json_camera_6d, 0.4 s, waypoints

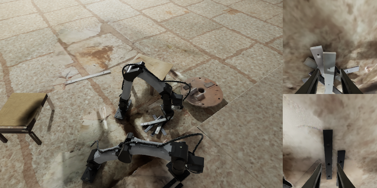R 178 415 936, 6 71 71, 59 54 -60, 32. L 182 166 1315, 9 77 63, 26 59 -76, 45. Camera 1112, 0 -69 -72
{"right": {"position": [0.178, 0.415, 0.936], "rotation": [0.805, -0.455, 0.381, 0.590, 0.544, -0.596], "gripper": 0.032}, "left": {"position": [0.182, 0.166, 1.315], "rotation": [0.963, -0.228, 0.147, 0.257, 0.593, -0.763], "gripper": 0.045}}

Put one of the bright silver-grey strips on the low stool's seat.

{"right": {"position": [0.179, 0.387, 0.912], "rotation": [0.792, -0.506, 0.340, 0.589, 0.489, -0.644], "gripper": 0.033}, "left": {"position": [0.184, 0.171, 1.321], "rotation": [0.965, -0.224, 0.138, 0.247, 0.594, -0.766], "gripper": 0.044}}
